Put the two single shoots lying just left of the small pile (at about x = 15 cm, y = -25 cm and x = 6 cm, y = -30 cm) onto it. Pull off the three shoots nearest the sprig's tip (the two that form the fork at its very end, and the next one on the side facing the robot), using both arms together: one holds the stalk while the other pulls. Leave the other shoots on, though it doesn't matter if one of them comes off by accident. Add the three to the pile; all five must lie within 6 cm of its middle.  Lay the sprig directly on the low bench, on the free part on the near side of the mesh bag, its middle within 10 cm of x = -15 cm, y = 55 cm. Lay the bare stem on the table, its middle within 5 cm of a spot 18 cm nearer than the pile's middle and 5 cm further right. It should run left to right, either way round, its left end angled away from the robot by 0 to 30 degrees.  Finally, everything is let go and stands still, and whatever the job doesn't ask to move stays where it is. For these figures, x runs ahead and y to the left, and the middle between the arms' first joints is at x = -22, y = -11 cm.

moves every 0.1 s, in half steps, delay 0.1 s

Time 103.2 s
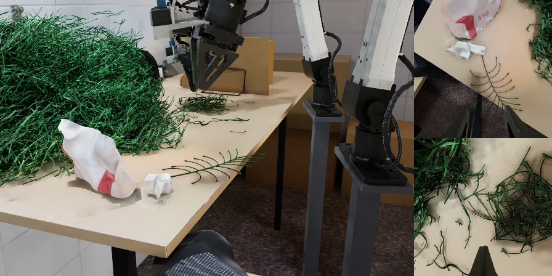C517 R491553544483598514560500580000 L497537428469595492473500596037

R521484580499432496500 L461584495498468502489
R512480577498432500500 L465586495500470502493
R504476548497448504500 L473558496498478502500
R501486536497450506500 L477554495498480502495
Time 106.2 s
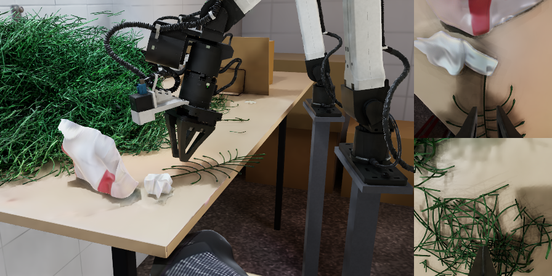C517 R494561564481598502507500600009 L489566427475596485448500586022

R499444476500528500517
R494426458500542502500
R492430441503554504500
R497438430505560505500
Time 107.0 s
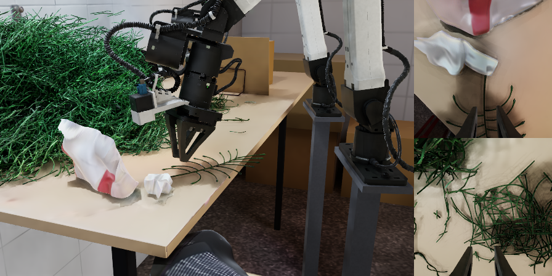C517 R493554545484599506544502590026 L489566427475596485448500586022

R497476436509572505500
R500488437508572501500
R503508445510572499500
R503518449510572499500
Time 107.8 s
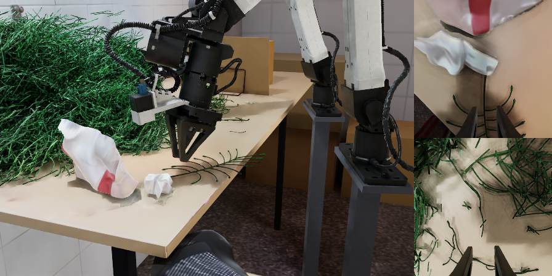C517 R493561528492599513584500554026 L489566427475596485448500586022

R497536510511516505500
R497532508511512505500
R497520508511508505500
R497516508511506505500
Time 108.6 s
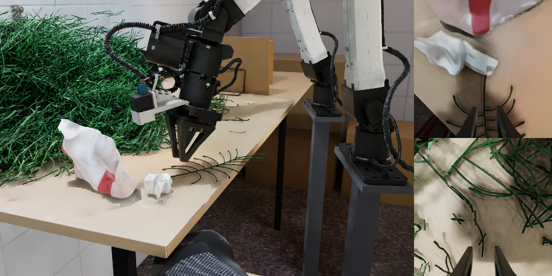C517 R493569529492599514587500549026 L489566427475596485448500586022

R501514508510502503500
R501514508510502503500
R503510508510502501500
R503506508510502501500
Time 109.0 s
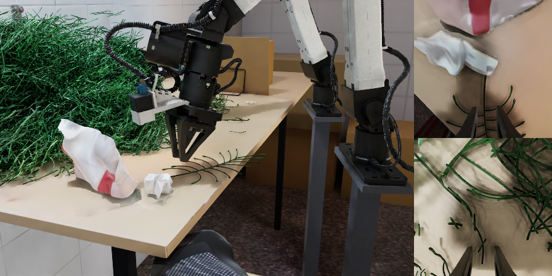C517 R493570529491599514587501549026 L489566427475596485448500586022

R503506508510502501500
R503506508510502501500
R503506508510502501500
R503506508510502501500
R503506508510502501500
R503506508510502501500
R503506508510502501475
R503506508510502501475
R503506508510502501491
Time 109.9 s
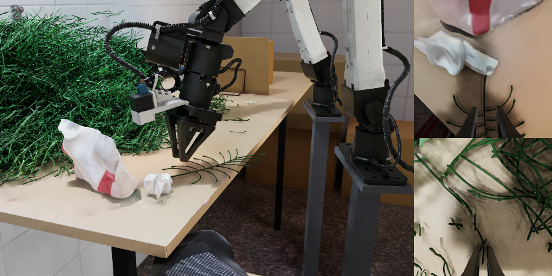C517 R492570529491599514587501549002 L489566427475596485448500586022

R505506507510502501500
R505506507510502499500
R507506507508502499500
R505506507506502497499
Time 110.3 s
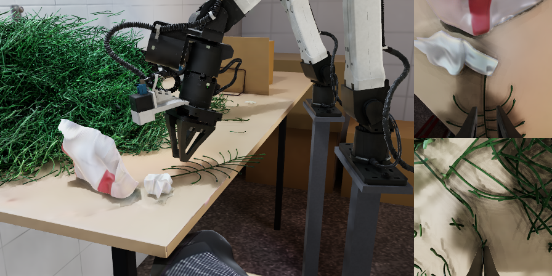C517 R492570529490598517587501549002 L489566427475596485448500586022

R507506507
R505488507504496497499
R505470507504492497499
R505442507504486497499
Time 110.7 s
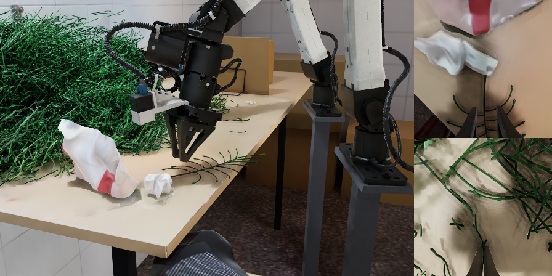C517 R492570529490598518588500548002 L489566427475596485448500586022

R505416505502480498499
R500392514500470500499
R495374525497462504499
R498380547495452507499
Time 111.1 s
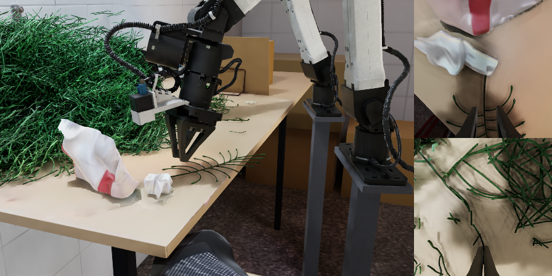C517 R494564530492598520582495558002 L489566427475596485448500586022

R501396566495446507499
R506424578495442505499
R514450577494438501499
R516464571492434501499
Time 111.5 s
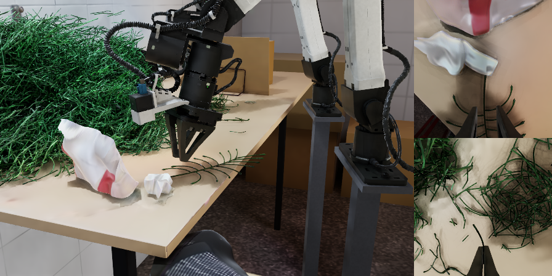C517 R494555543489598518568494573002 L489566427475596485448500586022

R505464568491432505499
R497460565489430512499
R490458564490430515499
R487458536490446515499
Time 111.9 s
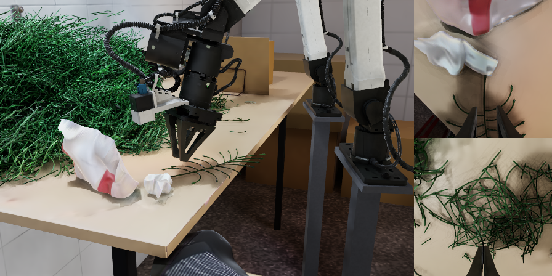C517 R498556557490599513546493588002 L489566427475596485448500586022

R484470528490448517499
R483478521490450517499
R485484522490452517499
R482476517492466517499
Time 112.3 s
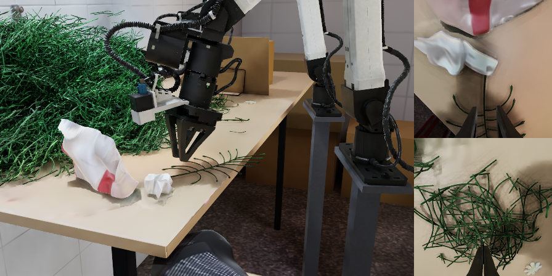C517 R499558563490599509528494596002 L489566427475596485448500586022

R478480505493472519499
R475484493493476519499
R479490493492480517499
R477488497492484517499
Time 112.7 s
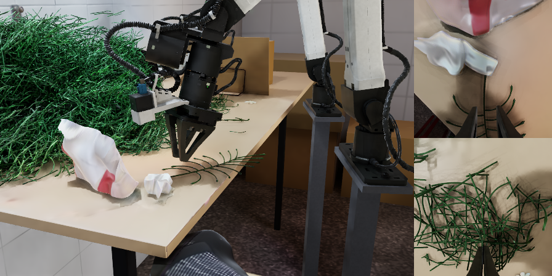C517 R499561564488599507518495598002 L489566427475596485448500586022

R477488497492486517499
R477492497492488515499
R479494497492488513499
R479492497492488513499
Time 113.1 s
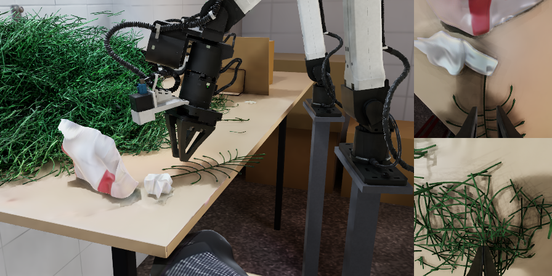C517 R499562565486599507515495599002 L489566427475596485448500586022

R481490496492490513499
R481488494491492511499
R481486493491494511499
R481484493489494512499
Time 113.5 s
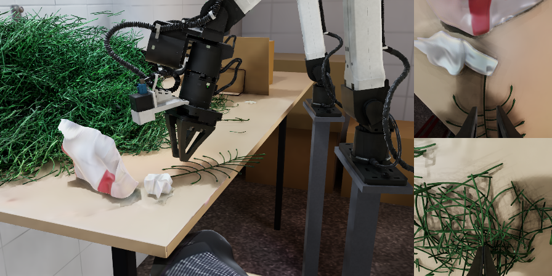C517 R499563565486599507513495599002 L489566427475596485448500586022

R481484493491494511499
R483484494491496511499
R485484496495498509499
R490484497497498506499
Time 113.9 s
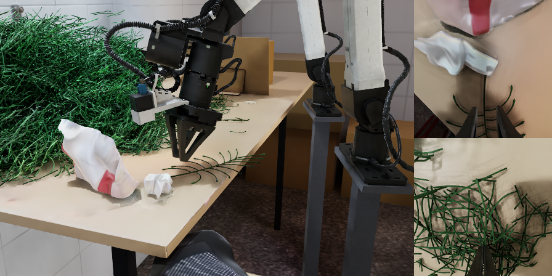C517 R498563564483599503511499599002 L489566427475596485448500586022

R492484499
R492486501
R492486503
R492486503
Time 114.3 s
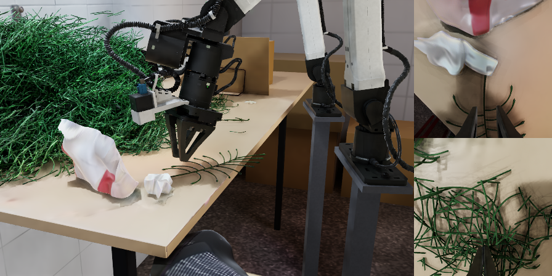C517 R497563564483598501510501599002 L489566427475596485448500586022

R494486503
R494488503
R498492502
hold
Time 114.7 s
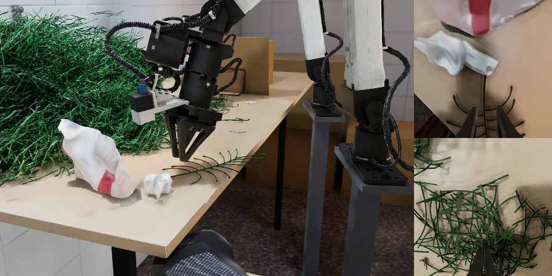C517 R496561564480598502510500599002 L489566427475596485448500586022

hold
hold
R504502501
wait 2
R504484497500494500518 L501508496
R505466495500486500518 L503516494500502500500
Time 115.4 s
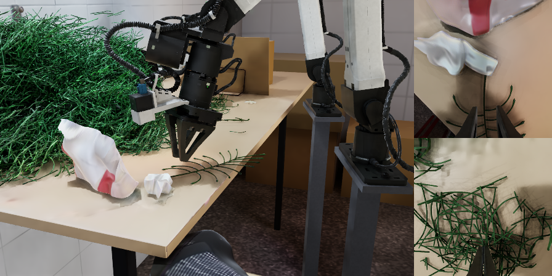C517 R496561564480598502510500599006 L489566427475596485448500586022

R512450482500472500513 L501524494
R520444469500458500500 L497526494
R534460451499450496500 L490522497
R542476440497444492500 L490522497
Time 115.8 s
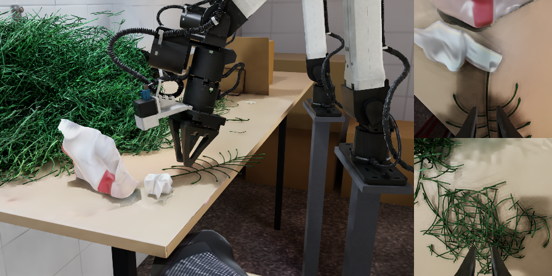C517 R497552563477597501497498600019 L491568427476596485449501586022

R547494429497440492500 L489524495
R550508423497438490500 L491526495
R558518422497440490500 L494528497
R560522421496440488500 L496528497
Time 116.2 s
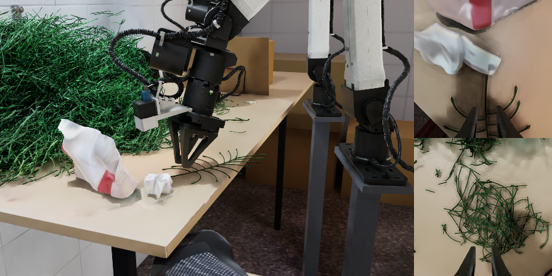C517 R502548553477597496469497595019 L490569427474595485449499586022

R559528425496440488500 L497530496
R555530428497440490500 L497532496
R550546439497444490500 L497534496
R544556450497450490500 L497532496
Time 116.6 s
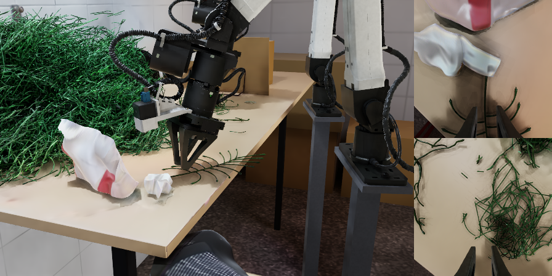C517 R508550544481598490444497583019 L489570427473595485449499586022

R533556461497458492500 L497530496
R520552471496468497500 L497528496
R511548476496476499500 L499528496
R507546481496480497500 L501530496
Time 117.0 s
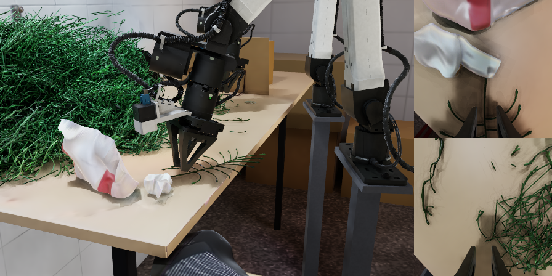C517 R512556541485598488432498574019 L489570427473595485449499586022

R507544481496484497500 L501530496
R507546481495486495500 L500524498
R514550482495486491500 L498516498
R514550482495488491500 L498514498
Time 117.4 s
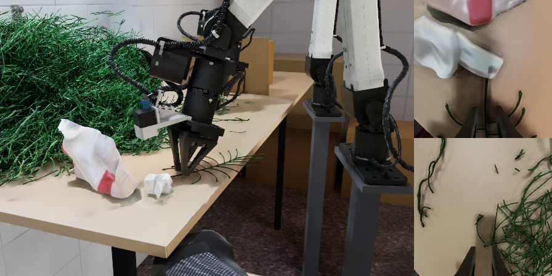C517 R511558540483598487429497570019 L489572427474595485449500586022

R516550482495488491500 L498514498
R516544484495490491500 L500514498
R516538484495492491500 L500510498
R516534484495494491500 L500510498
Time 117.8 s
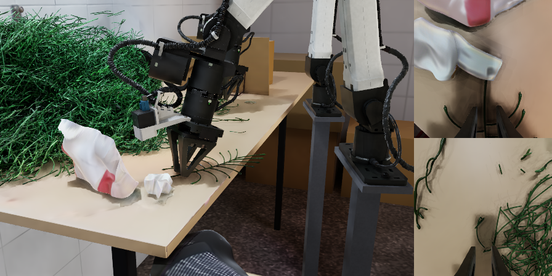C517 R511560540483598487427496568019 L489573427474595485450500586022

R518534485494494489500 L500510498
R518534485496494488500 L500510498
R518534485496494488500 L500510498
R516528488497496490500 L500510498
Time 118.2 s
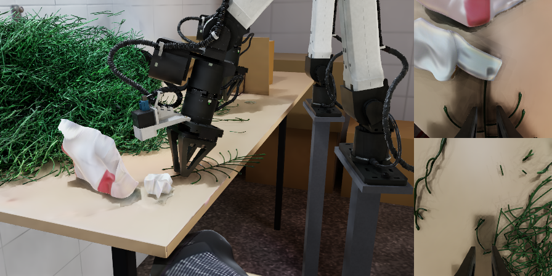C517 R512562540485598486426498568019 L489573427474595485450500586022

R511516490497498494500 L500510498
R503506494 L500510498
R499502496 L500510498
L500510498
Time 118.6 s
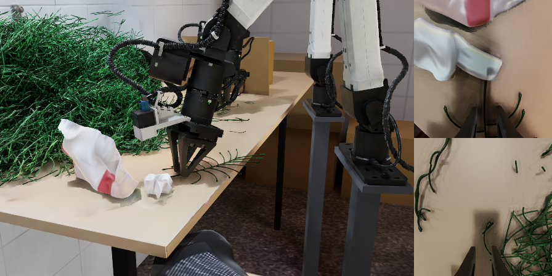C517 R513564538487598485425501567019 L489573427474595485450500586022

L500510498
L500510498
L500510498
R503512504 L500510498500500498478
R505520507 L500510498500500498478
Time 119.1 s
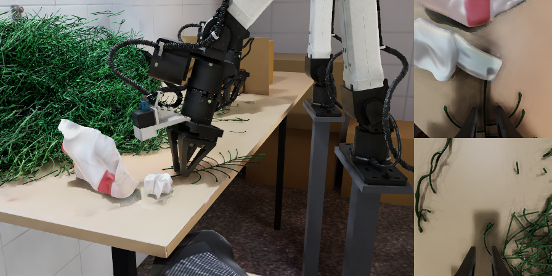C517 R513564538487598484425501566019 L489573427474595484450500586007

R505526509 L502510500500500498494
R501516510 L502510500
R495512507 L502510500
R493512505 L502510500
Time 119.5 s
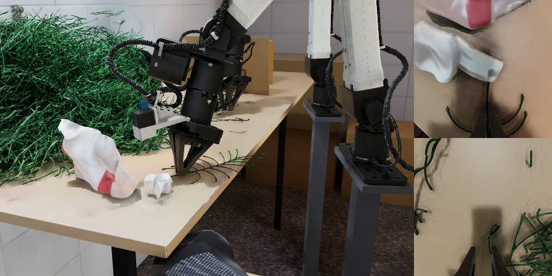C517 R515568538489598484425502566019 L489573427474595484450500587003

R497516504 L502510500
R499512506 L502510500
R497510504 L502510500
R495512505 L502510500
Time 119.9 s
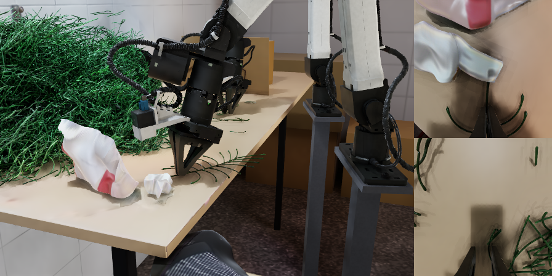C517 R515570538488598484425502566019 L489573427474595484450500587003

R497510504 L502510500
R497508504 L502510500
R497508504 L502510500
R497508504 L502510500
R497508506 L502510500
R497508506 L502510500
R497508504 L502510500
R497508504 L502510500
R497508504500500502482 L504502501
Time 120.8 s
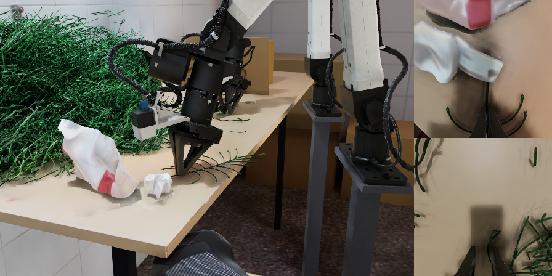C517 R515570538488598484425502566019 L489573427474595484450500587003

R497508504500500502482 L506496503
R501508506500500500495 L513468508
R507508505 L522442511
R507508505 L530420524502496498498
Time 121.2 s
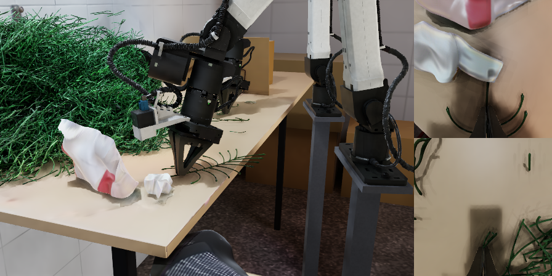C517 R513570538486598484425500566001 L490573427475595484450501587003

R507508505 L529398538502494500498
R507490505499498496500 L524398559501490504498
R507470505499496496500 L527412569501486504498
R505442505500492498500 L534436574498480500498
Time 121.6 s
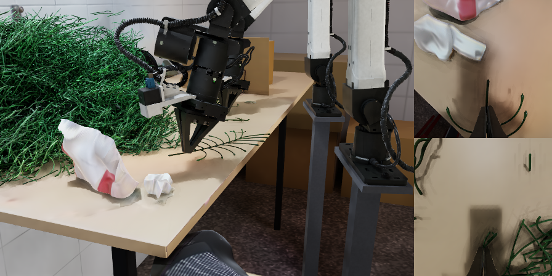C517 R514570538487598484424500565001 L492562436474596487451499587003

R501414506500490498500 L536450572498476498498
R488394518500484502500 L528454573496474501498
R482386529501480504500 L522456572496472503498
R480406547500476502500 L518464570494474503498
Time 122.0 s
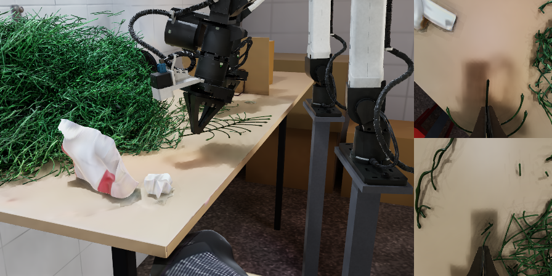C517 R511560540488598483420501560001 L496558451475596487448498585003

R480426559500470500500 L517474568494474501498
R477454568499466496500 L517480566492474499498
R475476570499464494500 L515480569492476499498
R475484568499462494500 L513478569492478501498
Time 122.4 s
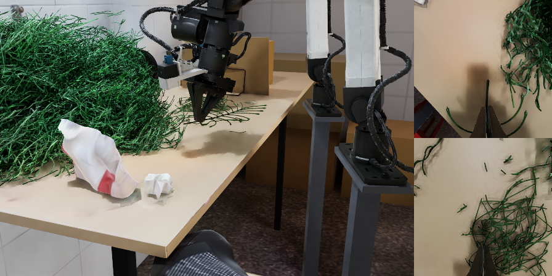C517 R504553551489598482414499550001 L497557466476596486443498582003

R474494564499462496500 L513478567492478501498
R472504560500460498500 L515478565492478501498
R483528541497466496500 L513478565490480499498
R495546525497470496500 L515480565490480499498
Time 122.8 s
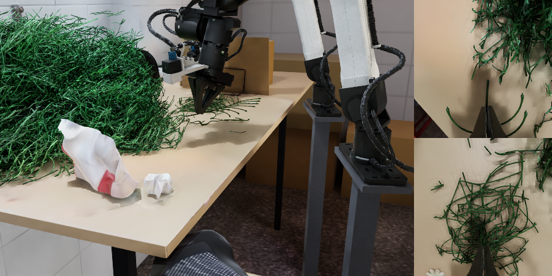C517 R499557561494598481407501536001 L497557481477596486439497580003

R501530510498480498500 L515480534490482499498
R497510506499488504500 L516482526490484499498
R499496504499494504500 L515480520488484500498
R501492504 L510480529488486500498
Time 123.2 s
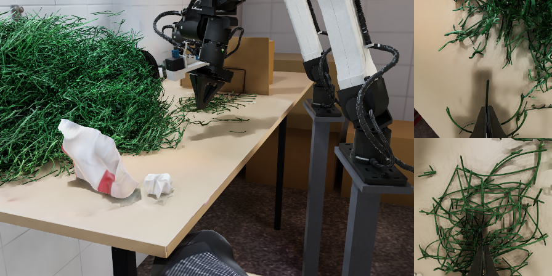C517 R499562562496598480404502528001 L497557491478596485436497577003

R504492503 L515482518488490500498
R506492503 L515482508488490500498
R506492503 L514480500488490500498
R506492501 L511480505488490502498
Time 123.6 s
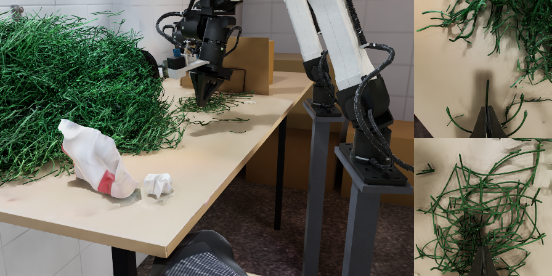C517 R499562562495598480404501527001 L497557497478596485434497575003

R504492499 L511480505488492502498
R504492497 L512482500488492500498
R504492497 L512480498488494500498
R504492499 L512482496488494500498
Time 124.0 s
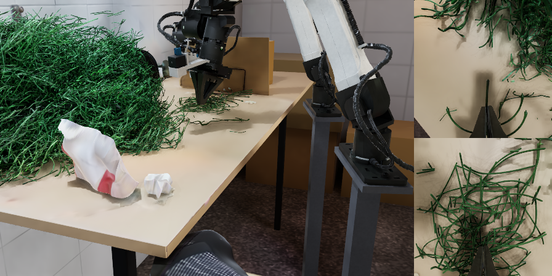C517 R499562562496598479404501527001 L497557500478596485433497574003

R502492500 L512482498488494500498
R500492500 L511482492488494500498
R498494500 L510482487488494502498
R496494501 L512482482488494500498
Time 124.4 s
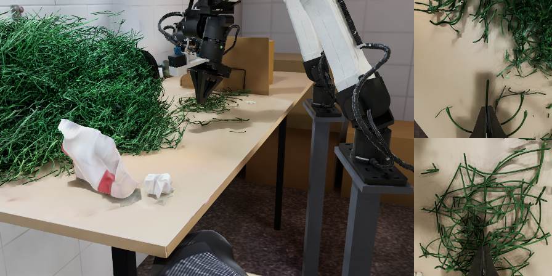C517 R500562562497598479404503527001 L497557502479596485433497574003

R496494501 L512482482488496502498
R496494501 L512482482488496502498
R496494501 L510482483488496502498
R496494501 L510484485490496499498
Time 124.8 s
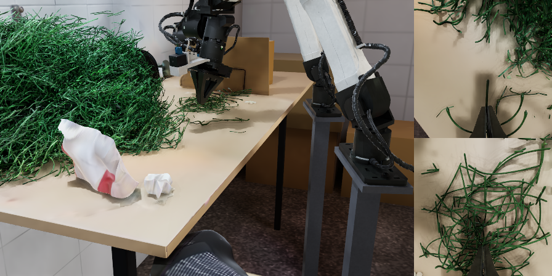C517 R500562562496598479404502527001 L498556502478596483432498573003

R496496501 L506486487492498499498
L506494487494498499498
L505500491
L503500496
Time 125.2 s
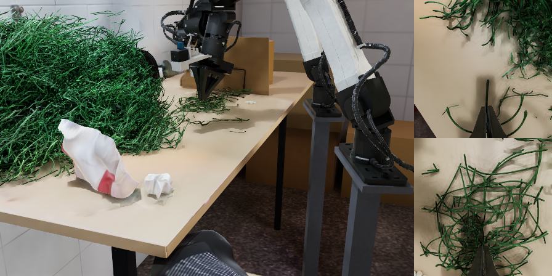C517 R500561562496598479404502527001 L498554500478595479431500572003

hold
hold
hold
hold
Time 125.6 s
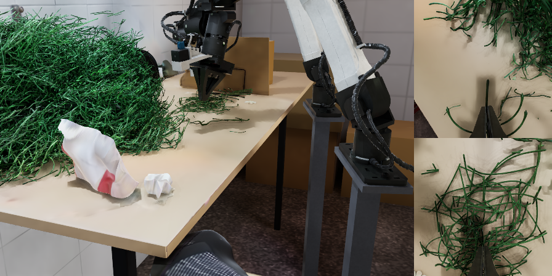C517 R500561562496598479404502527001 L498554500479595479431501572003

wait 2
R500482500500498500516
R500464500498496500516
R507440491494488501511
R517426479490482501500
